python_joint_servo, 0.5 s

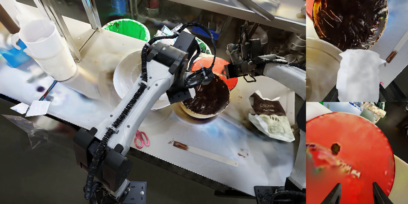R joints 12 131 104 -32 -2 -3, 549 -183 53, 49 15 -86, 28 -96 0, 49. L joints -30 99 103 -76 8 44, 311 99 229, 19 -28 -94, -96 -27 -12, 48. Camera 3 190 745, 46 0 -89, 2 -100 1
right.servo_j([0.215, 2.288, 1.815, -0.560, -0.039, -0.059])
right.gripper.move(0.049)
left.servo_j([-0.532, 1.720, 1.793, -1.324, 0.145, 0.764])
left.gripper.move(0.048)

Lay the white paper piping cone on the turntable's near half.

left.servo_j([-0.158, 1.748, 1.787, -1.311, 0.244, 1.091])
left.gripper.move(0.047)
